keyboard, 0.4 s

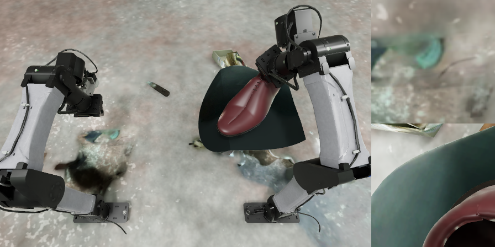R 252 470 411, 4 82 57, 63 42 -65, 8. L -319 593 326, 0 99 16, 100 0 1, 36. Camera 815, 0 90 43, 100 0 0

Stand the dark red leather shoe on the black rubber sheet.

R> d21 f32 w15 k1 e6 x8
